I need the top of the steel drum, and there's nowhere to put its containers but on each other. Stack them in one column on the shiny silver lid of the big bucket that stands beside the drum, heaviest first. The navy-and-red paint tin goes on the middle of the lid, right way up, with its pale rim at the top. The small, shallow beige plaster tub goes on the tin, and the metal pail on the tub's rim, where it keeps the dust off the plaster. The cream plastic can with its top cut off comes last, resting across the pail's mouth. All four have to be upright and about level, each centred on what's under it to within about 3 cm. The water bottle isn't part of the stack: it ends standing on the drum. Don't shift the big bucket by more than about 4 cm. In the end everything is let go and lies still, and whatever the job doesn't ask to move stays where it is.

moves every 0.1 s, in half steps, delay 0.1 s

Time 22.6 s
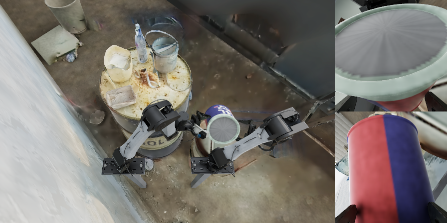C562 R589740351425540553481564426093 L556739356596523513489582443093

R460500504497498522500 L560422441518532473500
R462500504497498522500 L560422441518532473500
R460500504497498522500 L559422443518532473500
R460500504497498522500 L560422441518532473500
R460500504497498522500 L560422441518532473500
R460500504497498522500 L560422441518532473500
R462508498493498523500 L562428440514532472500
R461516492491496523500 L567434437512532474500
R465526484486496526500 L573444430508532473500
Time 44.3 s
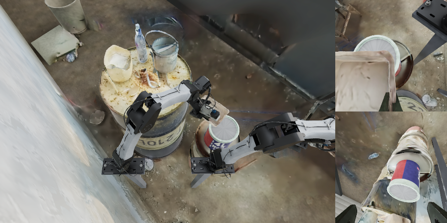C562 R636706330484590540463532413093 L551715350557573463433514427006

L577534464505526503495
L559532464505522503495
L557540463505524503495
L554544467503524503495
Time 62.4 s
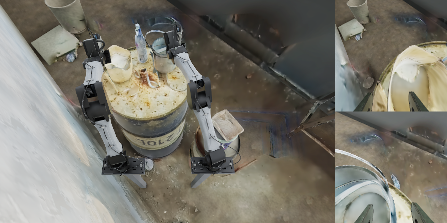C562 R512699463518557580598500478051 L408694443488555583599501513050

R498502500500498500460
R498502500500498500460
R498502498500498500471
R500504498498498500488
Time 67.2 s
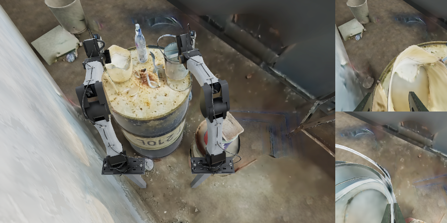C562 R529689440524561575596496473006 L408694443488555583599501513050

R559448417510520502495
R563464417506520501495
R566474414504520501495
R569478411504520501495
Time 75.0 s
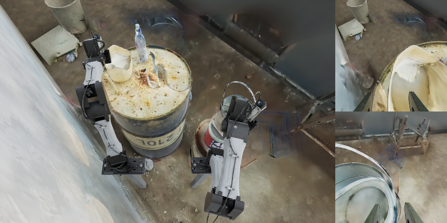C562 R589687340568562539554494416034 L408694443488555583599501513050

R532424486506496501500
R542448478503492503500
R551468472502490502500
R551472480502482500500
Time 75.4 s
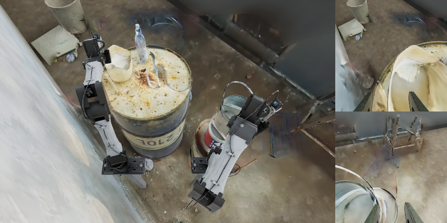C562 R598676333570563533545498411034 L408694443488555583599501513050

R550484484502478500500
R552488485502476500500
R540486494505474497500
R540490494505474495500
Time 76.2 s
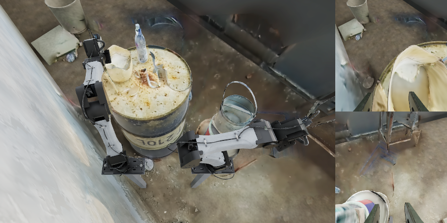C562 R617681320566569531542501409034 L408694443488555583599501513050

R545502479504482493500 L496522509500498500500
R556506469504486493500 L495532511
R543502483504484493500 L496536509
R543500481504484491500 L497550512494498499500
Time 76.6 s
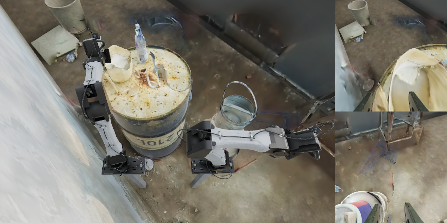C562 R626687313562571534544504410034 L408693444488553584599502513050

R549492474505484489500 L497556514494498499500
R553496471505486489500 L497558516494498499500
R548486476503486486500 L497554512494498499500
R543474483501486484500 L500548510494498499500
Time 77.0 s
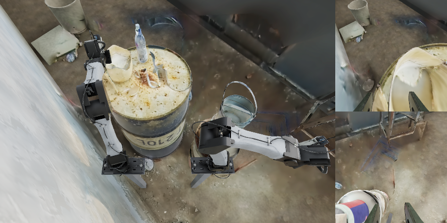C562 R633694307558573536545509411034 L407696445488553584599502513050

R540468486502488482500 L500540508494498499500
R537470488501490484500 L500538508
R533470489501490484500 L500536508
R531468490499490484500 L502532509
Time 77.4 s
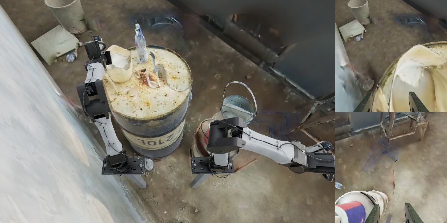C562 R636696304557573538546510412034 L407699446487554583599502514050

R528466492499492484500 L502530509
R528466494499492484500 L502528509
R528466492501492484500 L502528509
R528468492501492484500 L502530509
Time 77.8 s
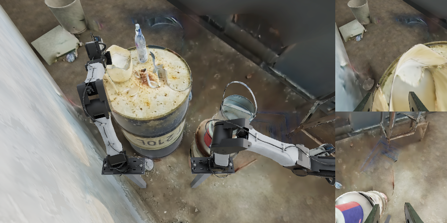C562 R639697301557573539547511412034 L407700446487554583599502514050

R524466495499492484500 L502528509
R520462500499492484500 L503526507
R518460502499492484500 L503526507
R518460502499494485500 L503524507
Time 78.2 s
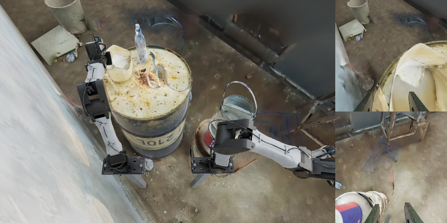C562 R640698300556572540548511413034 L406700446487554583599502514050

R516462501499494485500 L503522505
R516462499499494485500 L503512505
R512470501501494488500 L503500503
R506480501500496492500 L502496502
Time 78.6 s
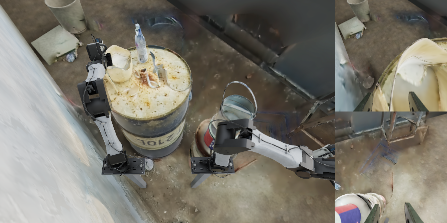C562 R642695300559570541549509413034 L406704446487556582599502514050

R502490502 L502496502
R502494500 L502496502
R500494500
R500496500
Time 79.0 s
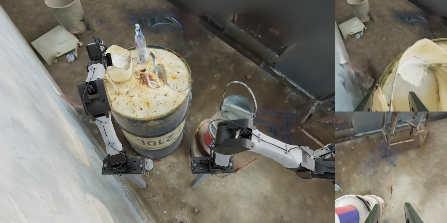C562 R642694301560569542551508414034 L406704447487556582599502515050

hold
hold
hold
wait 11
L500498500500500500460
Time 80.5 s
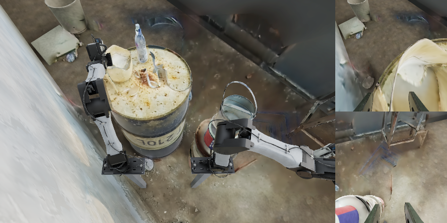C562 R642693301560568542551507414034 L406704447487556582599502515050

L500498500500500500460
L500498500500500500472
L500498500500500500490
L500500500500500500495
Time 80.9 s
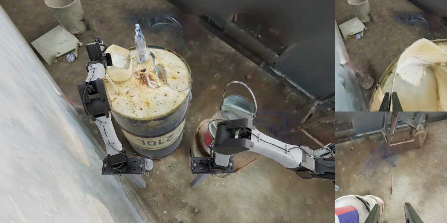C562 R642693301560568542551507414034 L406704447486555582599502515006

L500500500500502498495
L500500500500502498495
L502484492
L503468484
L506446475
L507426467
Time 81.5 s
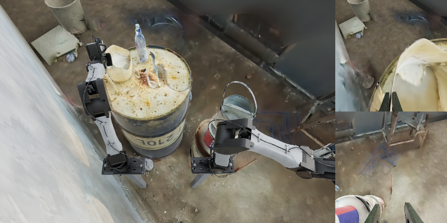C562 R642693301560568542551507414034 L406704447487556582599502515006

L509404459
L508386461510502502495
L506392473514502503495
L501408484516502503495
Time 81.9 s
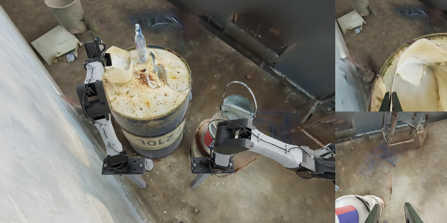C562 R642693301560568541551507414034 L407699441487560579599501515006

L500432492512502503495
L500446492510502502495
L499446494510502502495
L499446494512502503495
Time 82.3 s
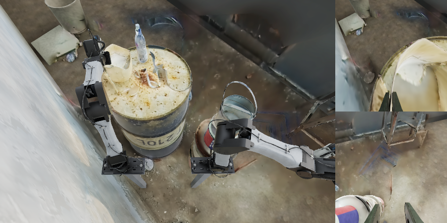C562 R642693300560568541551507414034 L408695440487559579599501515006

L499448496510502502495
L499458496508502502495
L498478498
hold
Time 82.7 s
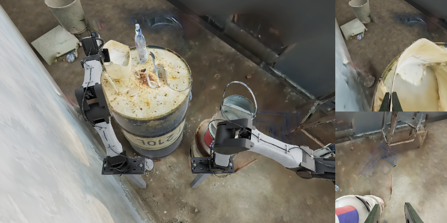C562 R642693300560568541551507414034 L408688440487555582599501514006

L496510499
L498510500
L500510500
L500510500
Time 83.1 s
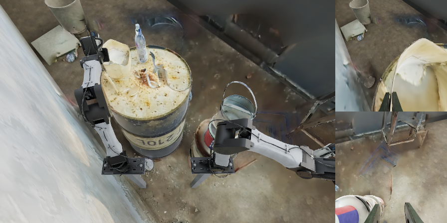C562 R642693300560568541551507414034 L408687440487555583599502514006

L500510500
L500510500
L500510500
L500510500
L500510500
L500508500
L500508500
L500508500
L500508500
L500508500
L500508500
L520496482500506500495
L543482464500512500495
L543480464500512500495
L556454461506514501495
L567440457508516502495
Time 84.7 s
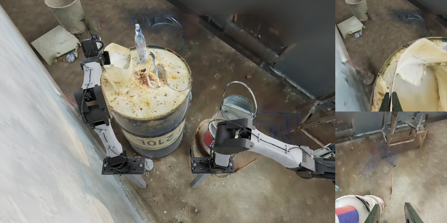C562 R642693300560568541551507414034 L410689436490557581599501512006

L585442449506520499495
L569454464506518499495
L570460468506516499495
L575466465502516500495
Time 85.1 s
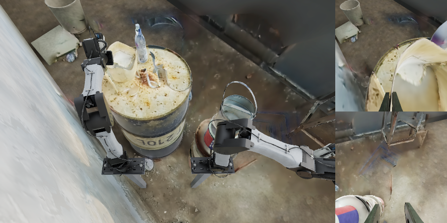C562 R642693300560568541551507414034 L418682430495555583600501505006

L590466460502518500495
L574464469504514501495
L572460471506512499495
L575464467504512499495
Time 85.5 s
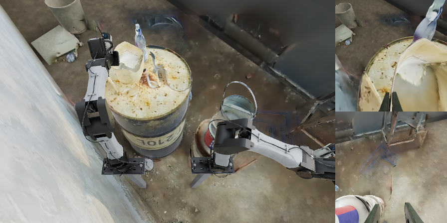C562 R642693300560568541551507414034 L428677426501555584600501498006

L588466462502512498495
L568470470502508498495
L566468471504506499495
L566470469502506498495
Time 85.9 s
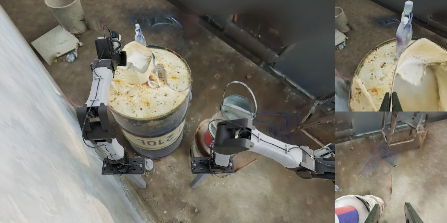C562 R642693300560568541551507414034 L441672422509554584599501489006

L581468464502508498495
L562470470505506497495
L559464472505504497495
L564466471502504498495
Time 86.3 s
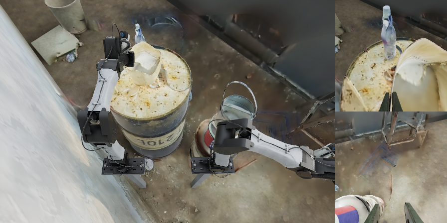C562 R642693300560568541551507414034 L452669418515553583598501482006

L581462468504506499495
L562456479509504498495
L558442478511502496495
L560438476511502496495
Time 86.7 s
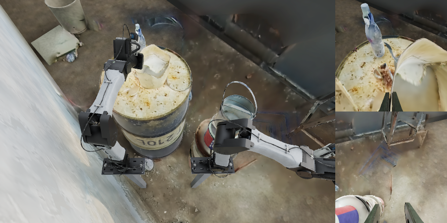C562 R642693300560568541551507414034 L463669415520556581597500476006

L575432473511506496495
L558436478513504497495
L556436477513502495495
L560438476511502496495
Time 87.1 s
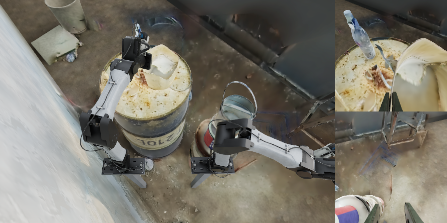C562 R642693300560568541551507414034 L474665412525555580596500471006

L576436471511506496495
L558442480511502494495
L555450481509502496495
L560456480507502495495
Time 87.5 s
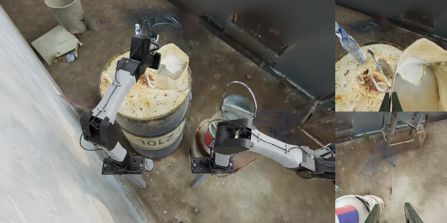C562 R642693300560568541551507414034 L485659408530553579594500465006

L577452476507506495495
L559466484505502495495
L558474488503502497495
L564476487502502498495
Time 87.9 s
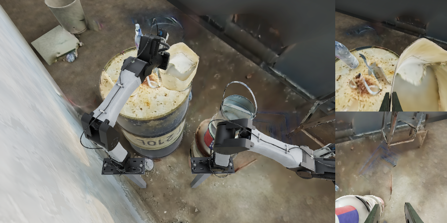C562 R642693300560568541551507414034 L496654404535551579591499460006

L582470481505504497495
L561474485
L557474484505502497495
L561474483503502497495
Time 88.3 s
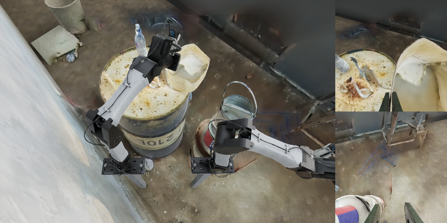C562 R642693300560568541551507414034 L507651400540550577589499454006

L578470478505504497495
L561476483
L559478482503502497495
L563478481503502497495
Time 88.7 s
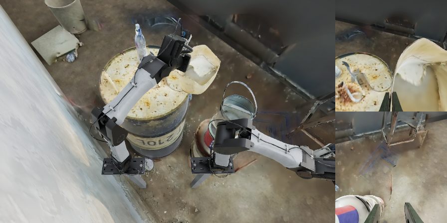C562 R642693300560568541551507414034 L517649397544550575586499450006

L579474474505506495495
L562480479503504497495
L560484478503502497495
L564484477503502497495
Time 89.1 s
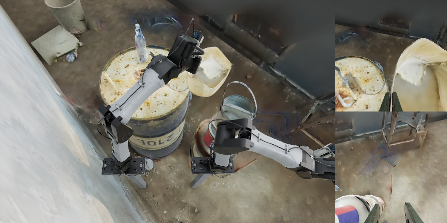C562 R642693300560568541551507414034 L529647393549549572583499445006

L579482468503504495495
L561488474
L559490474503502497495
L562492470503504497495
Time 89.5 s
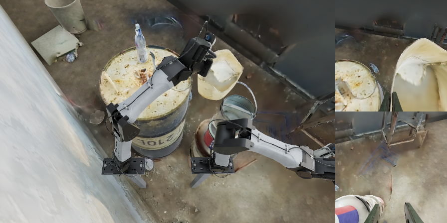C562 R642693300560568541551507414034 L540646388553549569580498440006

L577490464505506495495
L560494470503504497495
L557496465503504497495
L556494459503504497495
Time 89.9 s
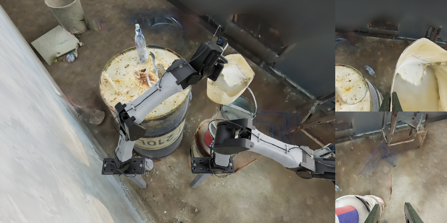C562 R642693300560568541551507414034 L549645383558548566576498435006

L568490449503506495495
L554492459503504495495
L537492453504502493495
L523488450506500493495
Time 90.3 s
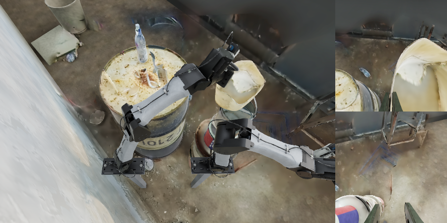C562 R642693300560568541551507414034 L559645375562547563572498430006

L516488444506500493495
L507480440506502493495
L495464456506498489495
L487468475506496489495
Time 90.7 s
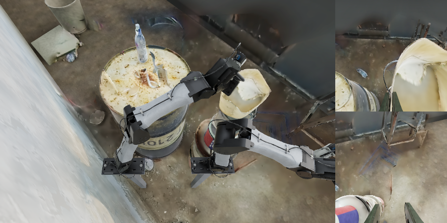C562 R642693300560568541551507414034 L564649369564547560569499428006

L484482488504494491495
L484496490501494494495
L488502491501494496495
L488498491501494496495
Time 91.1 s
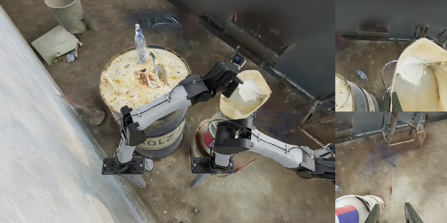C562 R642693300560568541551507414034 L564649366566545560568498427006

L486492491501496494495
L486486491502496492495
L486482491504496493495
L488478491504496493495
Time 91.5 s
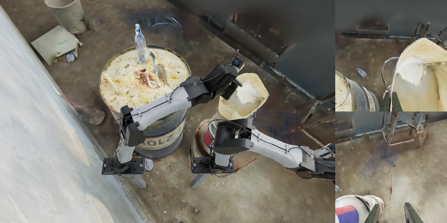C562 R642693300560568541551507414034 L564653366565547560569498427006

L488478491502496492495
L490476492502496492495
L490478492502496492495
L490476490504496493495
L490476490504496493495
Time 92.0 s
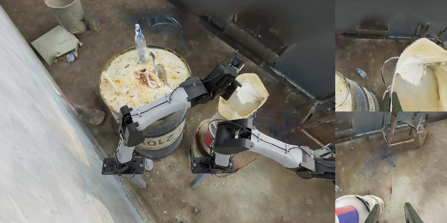C562 R642693300560568541551507414034 L563653366565546560569498427006

L489478494503496495495
L493486494
L499494496
L502502498
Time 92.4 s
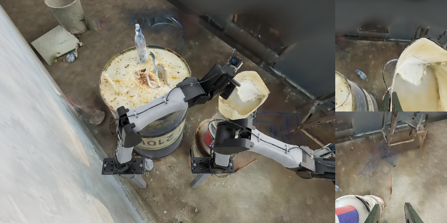C562 R642693300560568541551507414034 L562649366565543562570497428006

L502506500
L502506500
L502506500
L502504500
